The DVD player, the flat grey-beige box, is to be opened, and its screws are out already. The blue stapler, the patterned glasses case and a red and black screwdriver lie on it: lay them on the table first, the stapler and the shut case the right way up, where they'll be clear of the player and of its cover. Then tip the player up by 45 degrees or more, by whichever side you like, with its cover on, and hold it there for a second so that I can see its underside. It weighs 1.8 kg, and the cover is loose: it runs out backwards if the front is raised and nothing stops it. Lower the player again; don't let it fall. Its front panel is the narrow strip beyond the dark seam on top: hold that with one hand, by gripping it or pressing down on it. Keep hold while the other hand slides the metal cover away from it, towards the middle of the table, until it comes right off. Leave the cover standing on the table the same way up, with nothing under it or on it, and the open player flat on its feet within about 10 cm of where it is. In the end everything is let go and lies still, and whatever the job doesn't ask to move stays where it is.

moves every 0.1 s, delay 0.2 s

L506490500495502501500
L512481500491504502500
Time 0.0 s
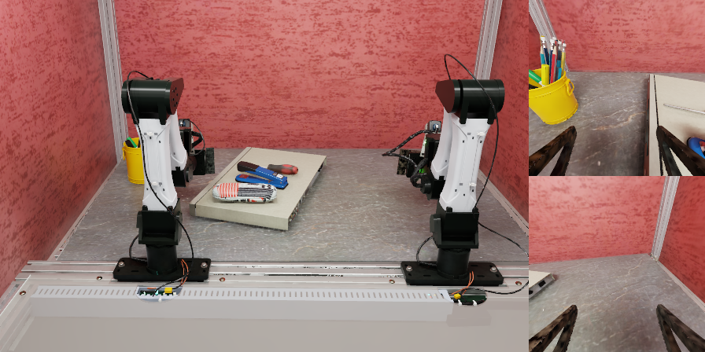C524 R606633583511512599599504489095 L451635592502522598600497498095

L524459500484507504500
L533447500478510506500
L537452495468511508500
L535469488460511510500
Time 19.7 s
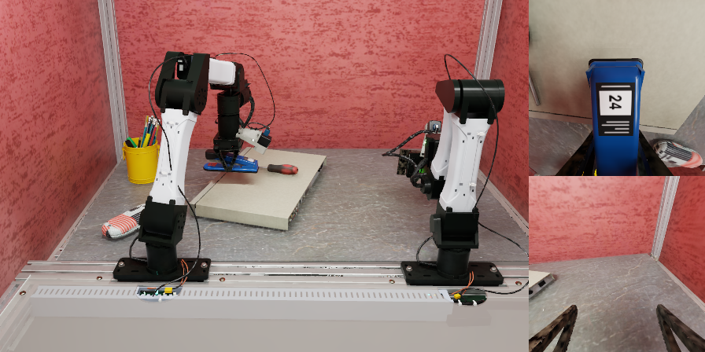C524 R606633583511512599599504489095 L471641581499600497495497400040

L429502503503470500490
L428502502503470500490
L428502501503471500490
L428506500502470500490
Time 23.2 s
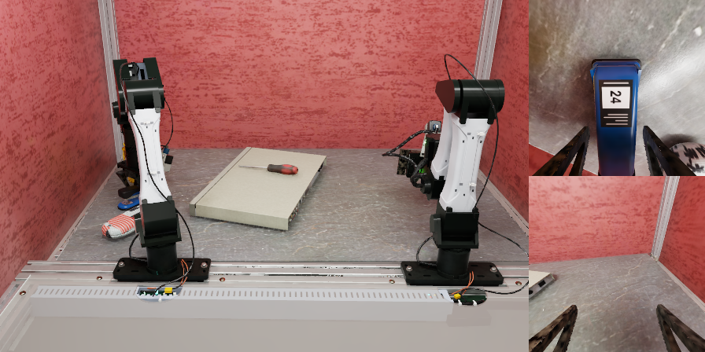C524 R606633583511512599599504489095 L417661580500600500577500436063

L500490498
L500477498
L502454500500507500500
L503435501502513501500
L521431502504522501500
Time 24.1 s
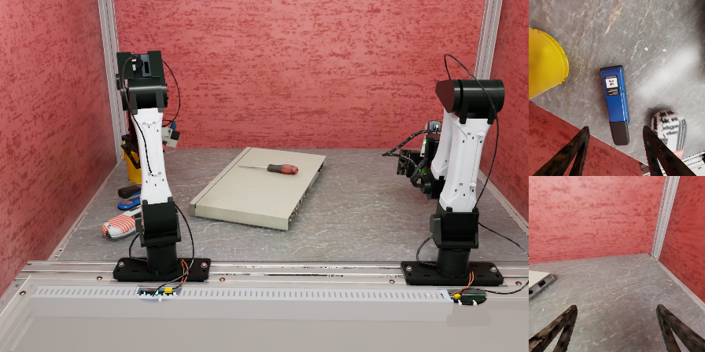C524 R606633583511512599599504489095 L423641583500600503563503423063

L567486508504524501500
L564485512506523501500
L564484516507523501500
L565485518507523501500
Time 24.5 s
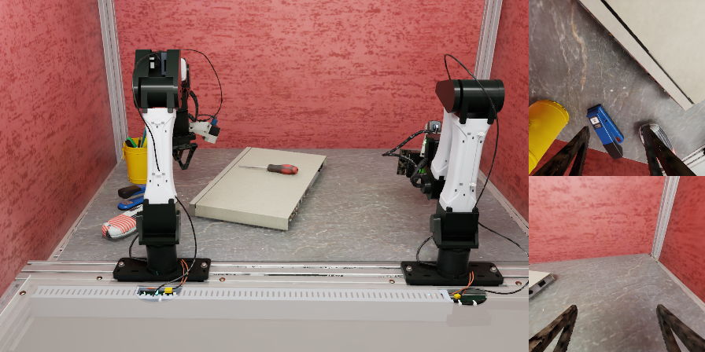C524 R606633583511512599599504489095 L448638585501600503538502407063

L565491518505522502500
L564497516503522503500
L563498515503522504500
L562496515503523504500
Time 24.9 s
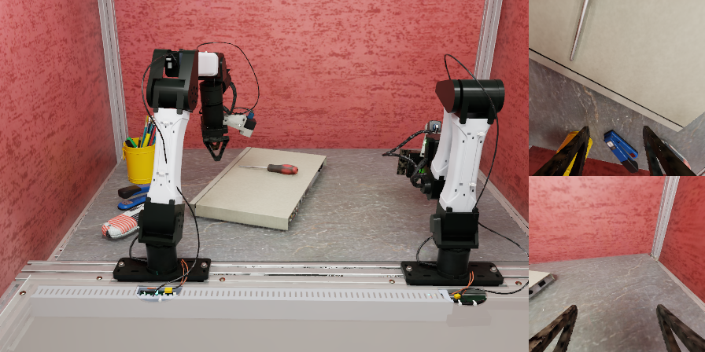C524 R606633583511512599599504489095 L474634591504599510510510401063

L561494515504523504500
L561495514504523504500
L560497512503523504500
L548506509502522505500
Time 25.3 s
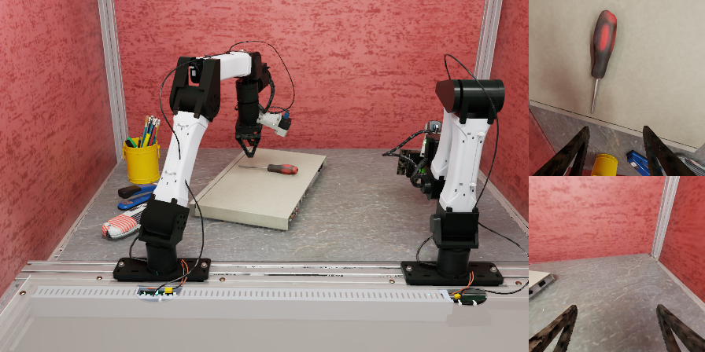C524 R606633583511512599599504489095 L498633597507599514486515402063

L534515506501520505500
L512521500499513506500
L500521501499508505500
L495513503500504504500
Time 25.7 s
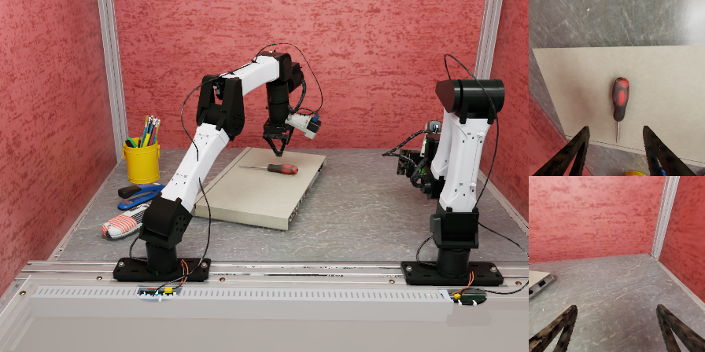C524 R606633583511512599599504489095 L515636599509599515465517408063

L496506505502503502500
L497498507504502501500
L497498506503501501500
L497495506504501501500
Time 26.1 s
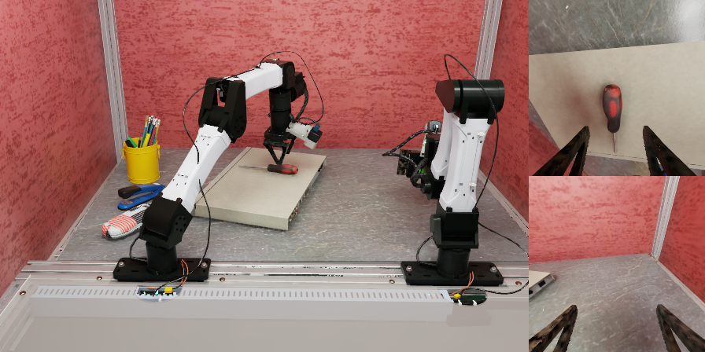C524 R606633583511512599599504489095 L514641598507599511462513408063

L497494506504501501500
L497494506503500500500
L497494503
L498495502
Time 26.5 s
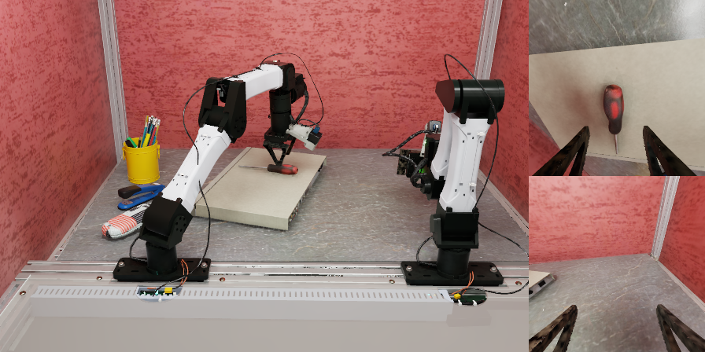C524 R606633583511512599599504489095 L514641599506599513461514409063

L499495501
L500495500
L501495500
L501495499
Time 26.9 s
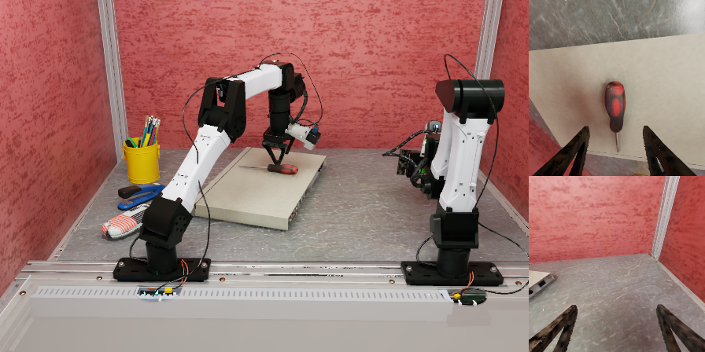C524 R606633583511512599599504489095 L513641600506599513462515409063

L500495499
L500495499
L500496499
hold
L500502499
L500503499
L500503499
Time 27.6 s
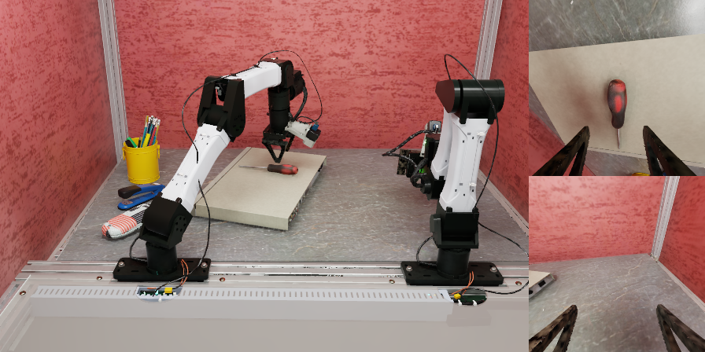C524 R606633583511512599599504489095 L513639600506599515462516409063

L500503499
L500503499
L500503499
L500503499
L500503499
L502509500
L504515501
L505519503
L506518505
L506516506
L506513506503499499500
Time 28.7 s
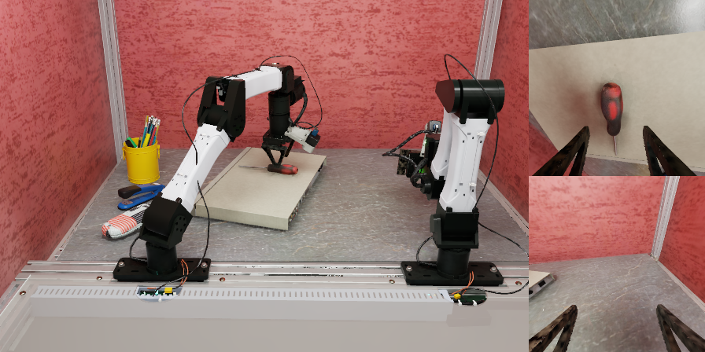C524 R606633583511512599599504489095 L513644599505599512462513409063

L507506507504499498500
L506504507504499498500
L505499507503499498500
L504497505503499498500
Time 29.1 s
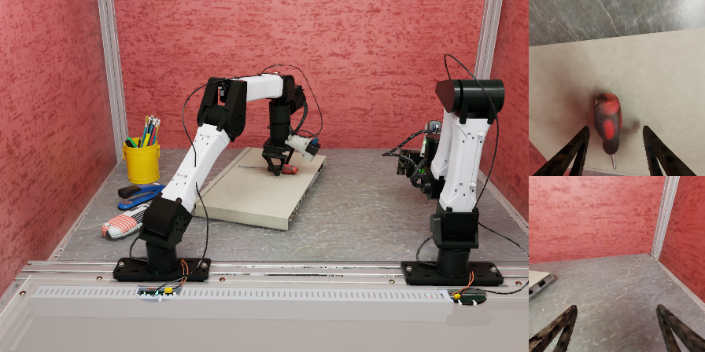C524 R606633583511512599599504489095 L513650600504599511462512408063

L504495504503499499500
L504495504503500499500
L504495503
L503495504
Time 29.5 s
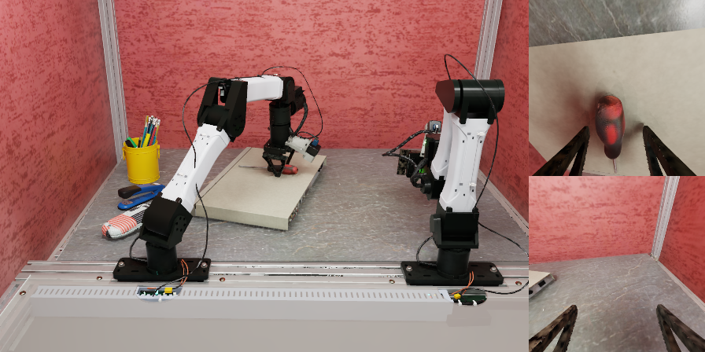C524 R606633583511512599599504489095 L513650600505599512462513409063

L503495504
L502496504
L502496503
L502496503
L501496502
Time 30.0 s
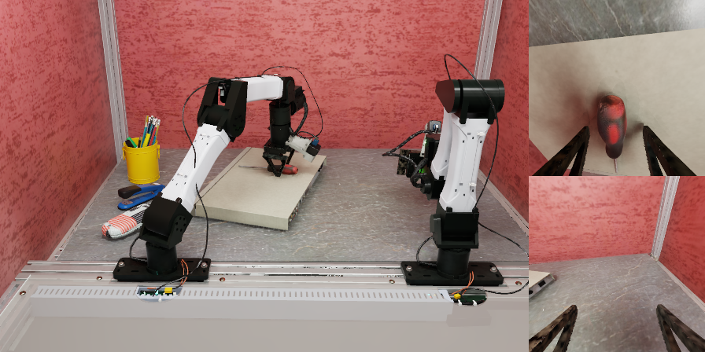C524 R606633583511512599599504489095 L513650601505599513462514409063

L501497501
hold
hold
hold
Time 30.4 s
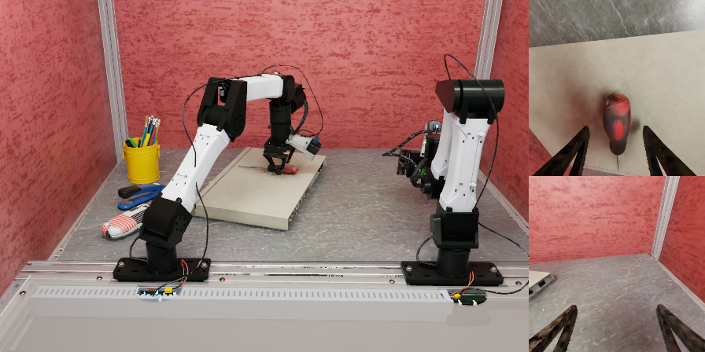C524 R606633583511512599599504489095 L514649601505599515462516409063

R495501499499499502460 L500500499500500500460
R491501498497498504460 L500500499499500500460
R481503496494496509476 L497489498499498500469
R472504495491494513500 L494478497500496500485
R462509493486492518500 L478476500500484500485
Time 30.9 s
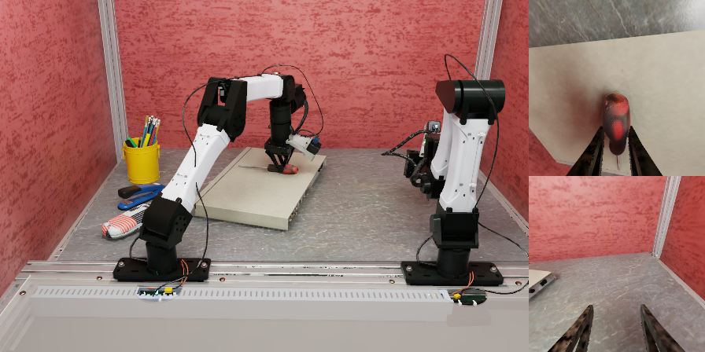C524 R604632582508513599599506491055 L514648601506599515463516409029

R457515493482491521500 L462479501499472500485
R453517492480491523500 L444485504498463500490
R452520491478491524500 L429492509498457501490
R452521489477491524500 L423500511498455501490
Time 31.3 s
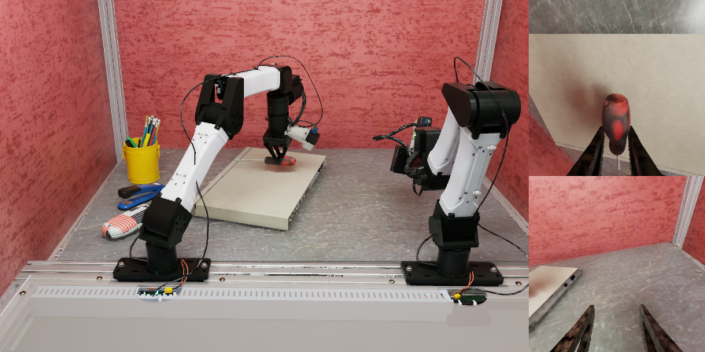C524 R592632581496521598598520500053 L510642601505598517476517404028

R451519489477490525500 L425504511498455501490
R450515489478490525500 L429505510499456501490
R448512489479489526500 L433503512501456501490
R447510489479489526500 L432501511501456501490
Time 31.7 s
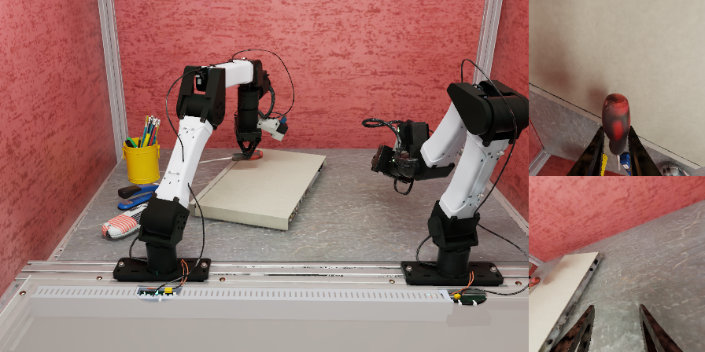C524 R576637578479537590591542504053 L486640605496599514520515403028

R446511488479489526500 L431501510501456501490
R445511488479489526500 L436507508500455501490
R444508488480488526500 L442514508499455501490
R447508491481488525500 L458531505498457501490
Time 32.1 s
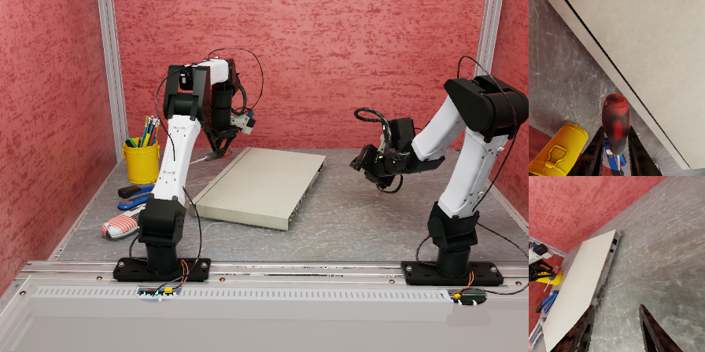C524 R558641574457546577575566503053 L463639610490599513565517425028

R449506493483489526500 L470551502496458500490
R455503497486490524500 L482558498494466500490
R461501500489491522500 L489557498494472501490
R466498503492492520500 L494545499496482501490
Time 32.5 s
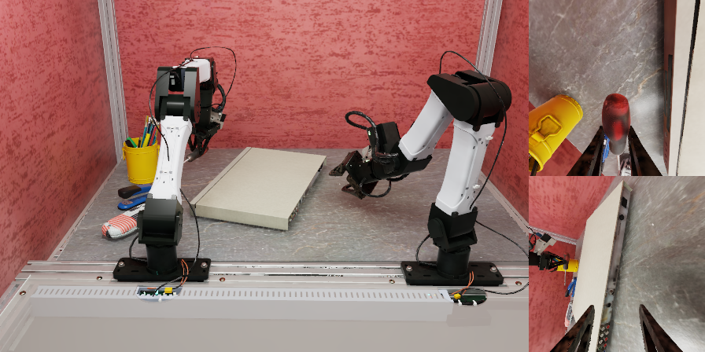C524 R545648571439550562559580494053 L452644612486599509589516457028

R468498504493492519500 L494537500497489502490
R471501504494492517500 L494531499497494502490
R472502505495492517500 L494529499497497502490
R476502505497494513500 L494528498496498502490
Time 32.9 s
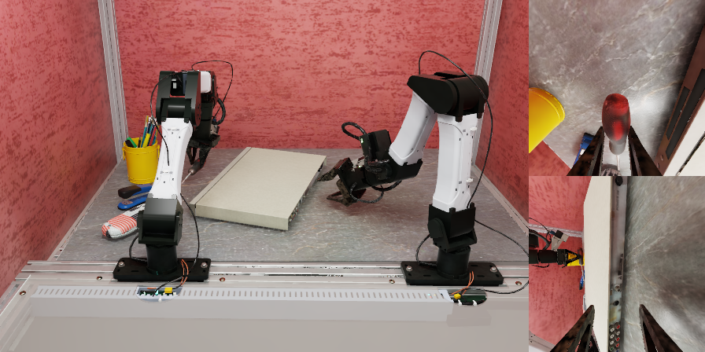C524 R537652571429546553547587487053 L452651612486599507594516470028

R479501505500495509500 L494527497496499502490
R484495505502497506500 L494524497496499502490
R488493504503497505500 L494524496495499502490
R492493503503498504500 L494521496495499502490
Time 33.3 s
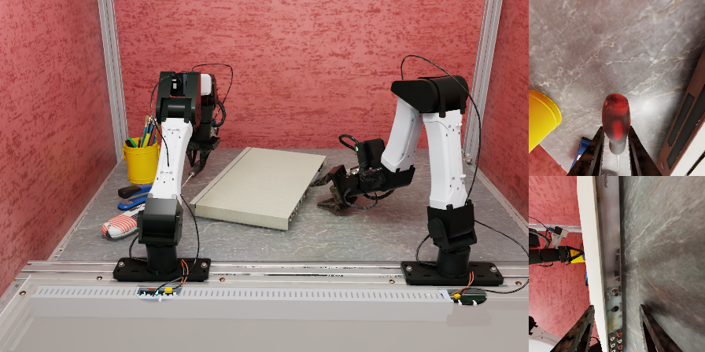C524 R532656572424543548540590484053 L452653613486599507594516471028

R493495502502498503500 L494521496496499502490
R494497501 L494521496496499502490
R495497501 L494521496495499502490
R495498500 L494518496496499502490
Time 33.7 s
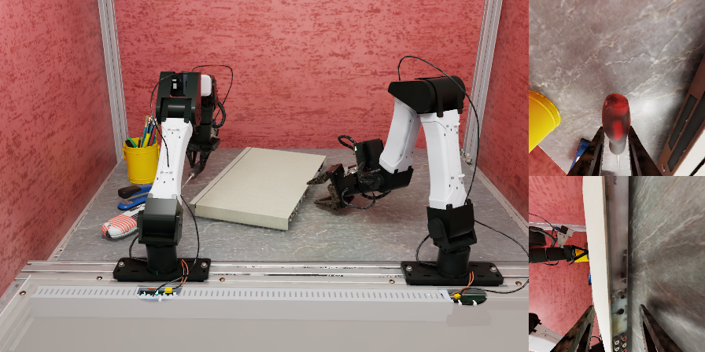C524 R531654573422539549538592486053 L452654613486599507594516471028

R496498500 L495514497497499502490
R498499500 L496506499
L497500500
hold
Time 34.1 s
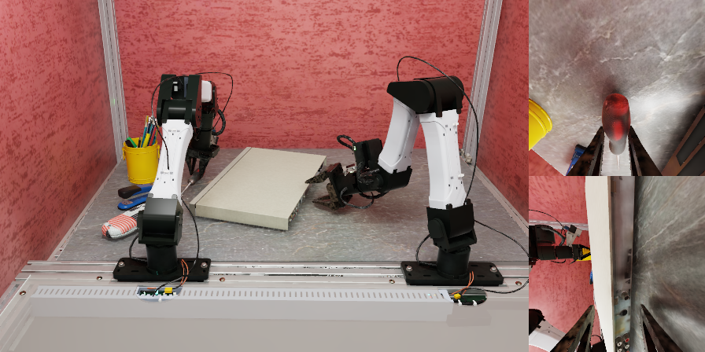C524 R530654573421538548537592487053 L451659611484599504594516471028

hold
hold
hold
R500505501 L501499500500500500526
R498510501 L500499500500500500526
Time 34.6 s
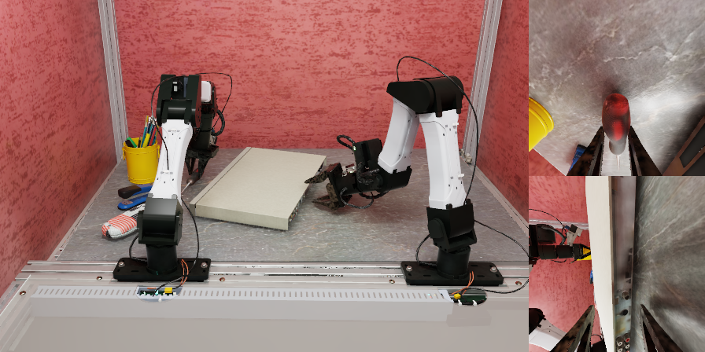C524 R530654573421538548537592487053 L450659612484599504594517471028

R497514501 L501489499500500500518
R497513501 L503479499
R494510502 L505460500500501498500
R494513501 L507445499499501496500
